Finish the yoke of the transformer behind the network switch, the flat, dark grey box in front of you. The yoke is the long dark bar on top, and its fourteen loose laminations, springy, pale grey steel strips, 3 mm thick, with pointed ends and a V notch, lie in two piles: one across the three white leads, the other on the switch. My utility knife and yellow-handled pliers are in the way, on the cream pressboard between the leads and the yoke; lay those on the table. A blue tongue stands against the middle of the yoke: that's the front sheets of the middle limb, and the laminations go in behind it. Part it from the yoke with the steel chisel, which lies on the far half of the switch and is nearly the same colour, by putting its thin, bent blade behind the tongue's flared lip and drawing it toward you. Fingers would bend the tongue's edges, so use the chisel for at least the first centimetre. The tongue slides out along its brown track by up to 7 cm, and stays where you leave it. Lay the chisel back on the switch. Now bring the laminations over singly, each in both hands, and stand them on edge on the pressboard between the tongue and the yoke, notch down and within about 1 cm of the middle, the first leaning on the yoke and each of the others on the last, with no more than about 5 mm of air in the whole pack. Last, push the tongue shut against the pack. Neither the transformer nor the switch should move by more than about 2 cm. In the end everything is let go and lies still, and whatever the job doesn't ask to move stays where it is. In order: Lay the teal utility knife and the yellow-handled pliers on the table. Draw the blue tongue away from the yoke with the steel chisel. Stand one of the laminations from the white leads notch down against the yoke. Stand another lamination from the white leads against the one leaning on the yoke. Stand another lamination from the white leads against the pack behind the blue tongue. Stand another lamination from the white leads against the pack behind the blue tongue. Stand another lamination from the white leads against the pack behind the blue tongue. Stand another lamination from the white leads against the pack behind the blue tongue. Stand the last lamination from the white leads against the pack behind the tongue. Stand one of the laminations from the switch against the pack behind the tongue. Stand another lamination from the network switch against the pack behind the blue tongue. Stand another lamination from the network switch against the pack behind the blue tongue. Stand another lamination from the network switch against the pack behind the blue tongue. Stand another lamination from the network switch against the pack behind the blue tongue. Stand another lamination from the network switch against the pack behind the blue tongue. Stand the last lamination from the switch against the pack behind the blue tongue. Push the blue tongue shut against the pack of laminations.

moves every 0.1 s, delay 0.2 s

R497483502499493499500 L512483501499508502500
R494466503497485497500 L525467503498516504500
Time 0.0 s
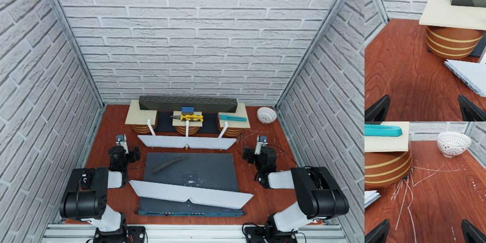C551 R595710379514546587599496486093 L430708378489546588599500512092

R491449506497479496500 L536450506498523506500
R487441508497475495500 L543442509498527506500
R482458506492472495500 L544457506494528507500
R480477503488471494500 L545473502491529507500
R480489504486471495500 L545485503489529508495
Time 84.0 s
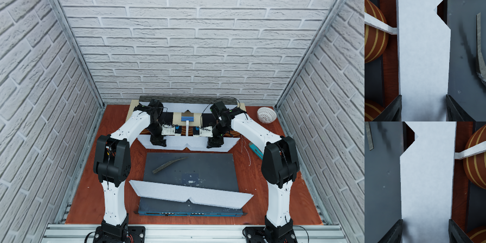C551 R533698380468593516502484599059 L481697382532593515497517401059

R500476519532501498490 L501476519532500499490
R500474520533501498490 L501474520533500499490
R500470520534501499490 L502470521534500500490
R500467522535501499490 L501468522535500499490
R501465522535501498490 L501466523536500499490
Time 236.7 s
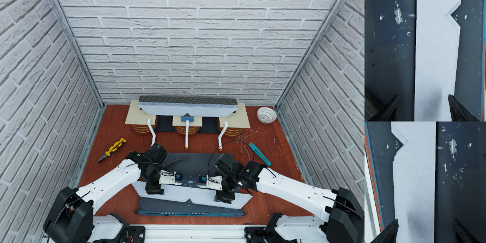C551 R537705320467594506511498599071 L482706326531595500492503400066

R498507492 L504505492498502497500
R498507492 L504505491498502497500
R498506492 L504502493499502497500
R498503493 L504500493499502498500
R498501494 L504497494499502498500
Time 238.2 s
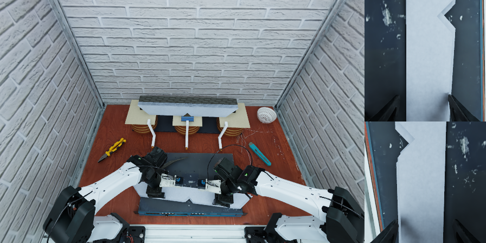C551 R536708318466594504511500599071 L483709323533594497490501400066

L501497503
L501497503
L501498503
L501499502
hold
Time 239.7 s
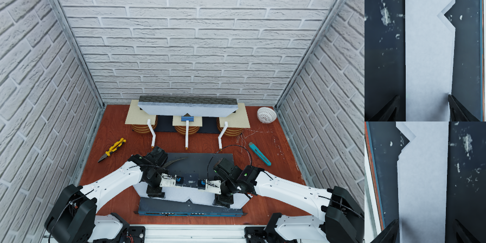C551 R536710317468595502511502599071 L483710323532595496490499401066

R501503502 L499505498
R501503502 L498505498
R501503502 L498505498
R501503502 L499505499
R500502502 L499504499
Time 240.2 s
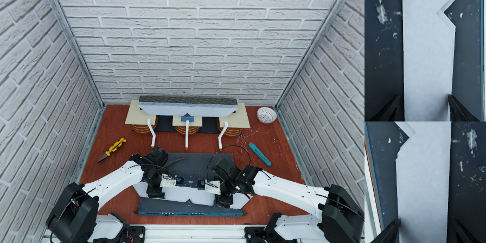C551 R536710317469595501511502599071 L483710323531595495489498401066

L499503499
L499502499
L499501499
L499501499
L499501499
L499501499
L498501499
L498501499
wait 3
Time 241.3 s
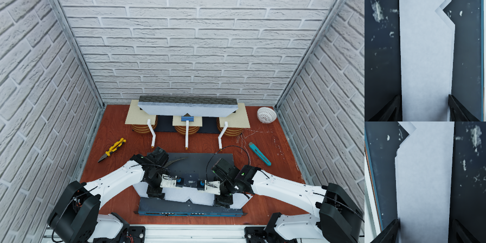C551 R536711317469595501510503599071 L483711323531595494489497401066

hold
R500499501 L499500501500499500476
R500498501 L500500500500499500476
L500500501500500500484
L500500501500500500484
L500500501500499500484
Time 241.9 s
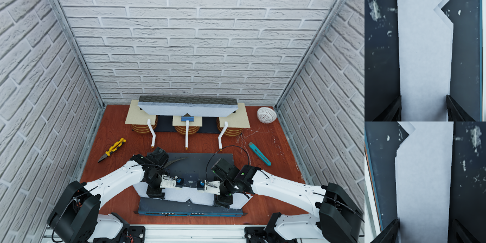C551 R536711317469595501510503599071 L483711322531595493489496401059

hold
R500499500501501501472
R500499500500501501472
R500500500501500501484
R500500500501500500484
R500500500501501500484
R500488497 L500488497
R500476495 L499477494
R500469487 L499468487
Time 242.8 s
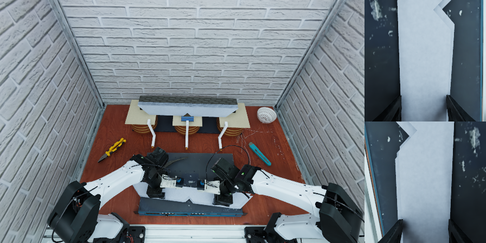C551 R536709317468595501511502599059 L483711323531595494490497401059

R499467480 L497463480
R500479482 L498473481
R500489488 L498484487
R501497495 L499492494
R500499496 L500495496
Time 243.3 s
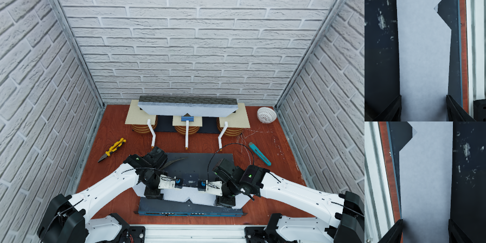C551 R536700313468595503511500599059 L482702319531595496490499401059

R500499496 L500495496
R501499497 L500495496
R501499498 L500495497
L500497497
L500498498
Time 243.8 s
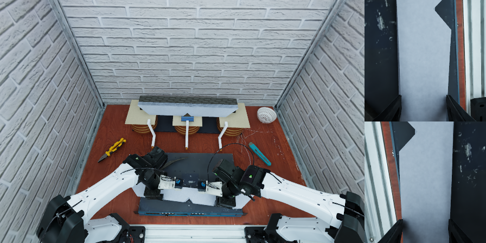C551 R536700313468595503511501599059 L482701318531595495489498401059

L500500498
hold
hold
hold
hold
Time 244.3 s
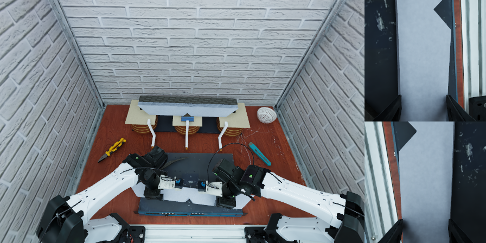C551 R536700312468595502511502599059 L482701318531595494489497401059

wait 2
R499490517508499500490 L498490514508499499490
R498480534516498499490 L497479529516498499490
R496471549523496499490 L496470542524497498490
R495468558527495498490 L494465551528497498490
R495470558528496499490 L495468551528497499490
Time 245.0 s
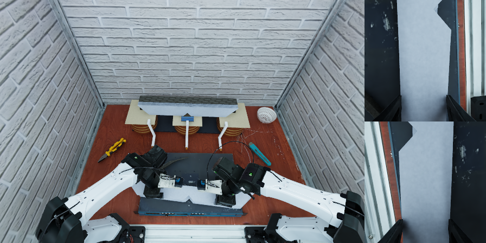C551 R535696317470595509509494599059 L482697322531595502491505401059

R496473556528497499490 L496471551528498500490
R497478547524498499490 L497477543524499500490
R497477548525498499490 L497477545525499500490
R497476552527498499490 L497475549527499500490
R498479545524498499490 L498478542524500500490
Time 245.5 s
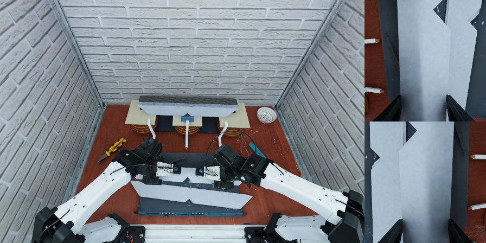C551 R534688335470590533505467594059 L480688337532590529495533406059

R498477548526498499490 L498477546526500500490
R499476551528498499490 L498476550528500500490
R498479543524498499490 L498480542524500500490
R499480545526499499490 L499481545526500501490
R500482547527499499490 L499483548528500501490
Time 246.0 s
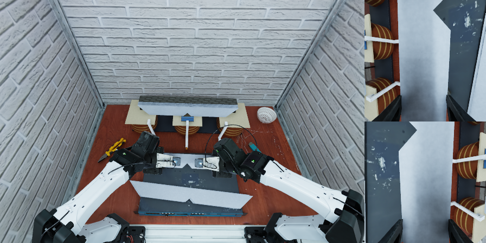C551 R534682349470579553504445584059 L480682351533580550497554416059

R500485540523499499490 L499485540523500501490
R499482543525499499490 L499483545526500501490
R500479547528500499490 L500480550528500502490
R500482539524499499490 L500484542524500502490
R500479542526499499490 L500481545526500501490
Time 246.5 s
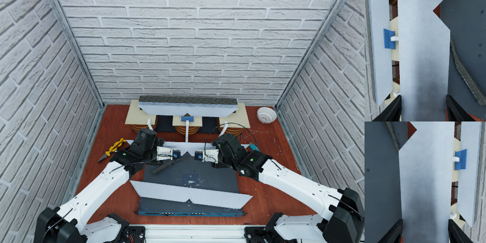C551 R534679362471566570503428569059 L480679363534567567497571430059

R500475546529499499490 L499477548529500501490
R499477538525499499490 L499480541525500501490
R500477541525499499490 L500479544525500501490
R500473544527499499490 L499476547527499501490
R500474543526499499490 L500476546526499501490
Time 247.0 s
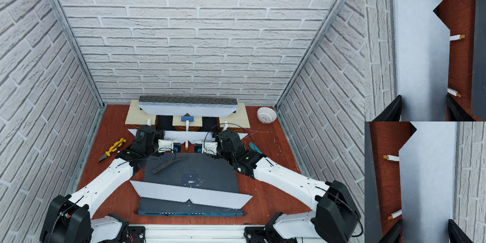C551 R534677375472550582502415553059 L481676376534551579498584447059

R500476545524498499490 L499479548524499501490
R499475546523498500490 L499478549523500501490
R499473550523498500490 L499476553523500501490
R499470540520498500490 L499473543520500501490
R499467540518498500490 L499471543518500501490
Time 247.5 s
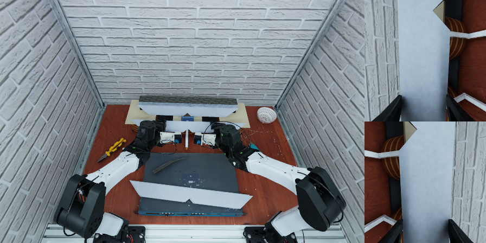C551 R535678391473537589502408539059 L481677393533538586498592460059

R499468541516497500490 L499472545516500501490
R499473549514498500490 L499476552514500501490
R499479537512498500490 L499482540512500501490
R499485535510497500490 L499488538510500501490
R499488537510497500490 L499492540510500501490
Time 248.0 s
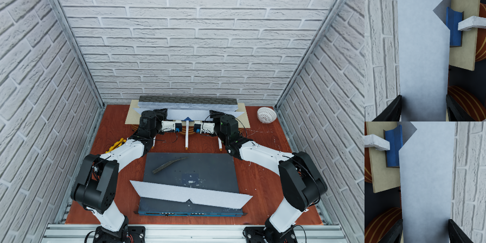C551 R535676406473531591502405532059 L482674408533532589498594467059

R499490544510497500490 L500494548510500501490
R498503536509498500490 L499507539509500501490
R498510523509498500490 L498514527509500501490
R497510513509497500490 L498514517509500501490
R498507510509498500490 L498510513510500501490
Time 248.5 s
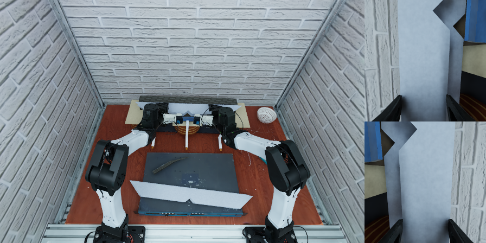C551 R536682418473531591502405532059 L482680419533532589498594467059

R499504508509498500490 L498507510510501501490
R499503505509498500490 L498507508509501501490
R498503504508497500490 L498507507509501501490
R499502503508498500490 L498506506508501501490
R499499503508498500490 L498502505508500501490
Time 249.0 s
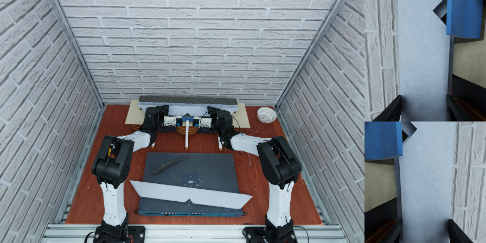C551 R535689421473529592502405531059 L482687422533530589498595469059

R499498503507498500490 L498501506508500501490
R499498503507498500490 L498502506507500501490
R499500504507498500490 L498503507507500501490
R499500505507498500490 L498504508507500501490
R499498504507497500490 L498501507507500501490
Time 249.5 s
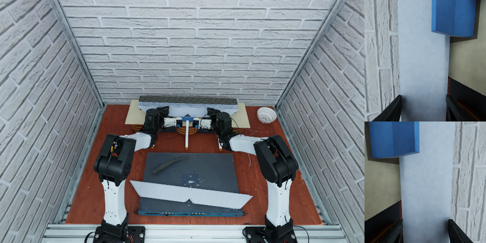C551 R535691421473528592502405530059 L482690423533530590498595469059

R499496503506497500490 L498500505506500502490
R499497502505498501490 L498499504505501502490
R499497501505498500490 L498499504505501502490
R499497502505498500490 L499500504505501502490
R499497502505498501490 L498500504505500502490
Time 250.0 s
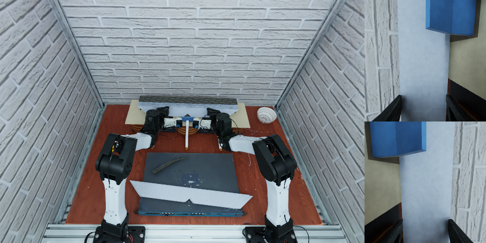C551 R535692422473527592501404528059 L482690423533528590499596471059

R499497501504498500490 L499500503505500502490
R499497500503499500490 L499499502503500502490
R499497499
R499497499
R499498499
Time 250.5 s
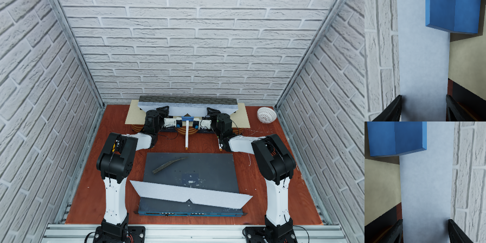C551 R535691423472524593502403525059 L482690424533525591498597474059

R499498500
hold
hold
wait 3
R500499500500500500530 L499501500501500501530
R501499500500500500530 L499501500501500501530
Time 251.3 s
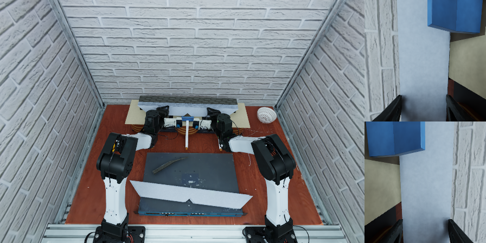C551 R535691423471523593502403525062 L482690424533525591497597475062

R501499500500500500523 L499501500500500499522
L499497501500499496500
L499494501500499495500
L499495501500499495500
R499494486497500500500 L499491487497499496500
